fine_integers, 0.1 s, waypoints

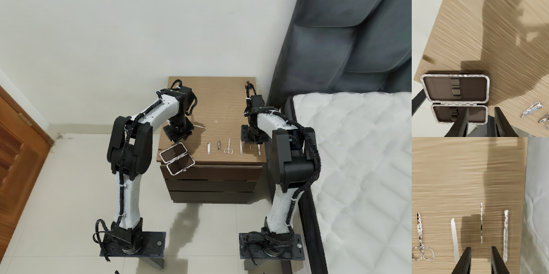R 395 -194 525, 25 -2 -97, -5 -100 1, 22. L 380 95 546, 2 1 -100, 55 -84 0, 30. Camera -157 -20 1374, 56 1 -83, 2 -100 0
39529,-19432,52507,30982,-695,3895,2237,38000,9534,54625,-30013,-8974,-321,3006

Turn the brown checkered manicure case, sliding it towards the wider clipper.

39474,-19418,52627,31127,-424,4266,2312,38186,8667,53447,-29871,-9222,197,3044
